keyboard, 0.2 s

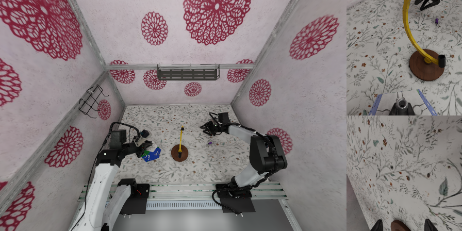R 232 709 448, -63 68 36, 59 73 -34, 44. L -137 583 269, 67 57 47, 58 -1 -81, 10. Camera 799, 0 77 64, 100 0 0

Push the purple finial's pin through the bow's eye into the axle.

R> d13 f4 s3 k7 e4 l2 x1 L> x10
